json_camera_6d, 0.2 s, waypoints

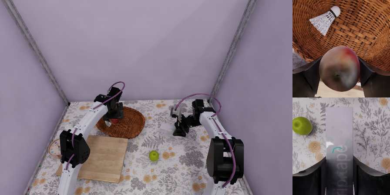R 166 191 857, -75 32 58, 26 -66 70, 42. L -201 135 936, -9 32 94, 99 -7 12, 65. Camera 885, -1 -71 -71
{"right": {"position": [0.166, 0.191, 0.857], "rotation": [-0.613, -0.676, -0.410, 0.261, -0.663, 0.702], "gripper": 0.042}, "left": {"position": [-0.201, 0.135, 0.936], "rotation": [-0.101, -0.945, 0.312, 0.991, -0.067, 0.117], "gripper": 0.065}}

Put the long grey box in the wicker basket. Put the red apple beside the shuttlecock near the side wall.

{"right": {"position": [0.141, 0.156, 0.850], "rotation": [-0.578, -0.717, -0.391, 0.370, -0.656, 0.657], "gripper": 0.000}, "left": {"position": [-0.233, 0.110, 0.926], "rotation": [-0.105, -0.960, 0.259, 0.993, -0.086, 0.085], "gripper": 0.023}}
